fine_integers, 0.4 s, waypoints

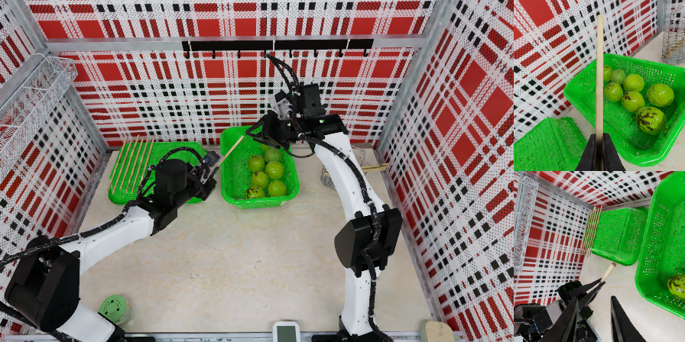R 466 -60 347, 38 80 -47, 24 -57 -79, 30. L 434 59 241, 82 -48 -31, -57 -73 -37, 6. Camera -125 -70 903, 64 0 -77, -1 -100 -1
46581,-5974,34686,-21044,-385,-5602,2972,43353,5929,24081,22172,-11113,17929,570

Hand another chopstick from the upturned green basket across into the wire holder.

46308,-5952,35081,-20988,-214,-5344,2976,42589,6065,26165,21481,-11225,18692,0
